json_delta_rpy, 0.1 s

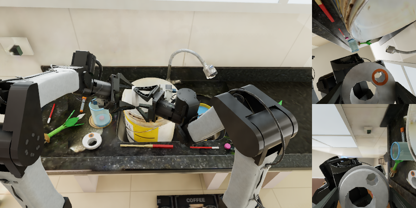R 366 34 237, 50 86 1, 0 1 -100, 76. L 370 52 239, 20 -86 -47, 94 3 35, 76. Camera -120 6 702, 70 -6 -71, -4 -100 4

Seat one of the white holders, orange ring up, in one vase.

{"right": {"grip": 0.78}, "left": {"grip": 0.75}}
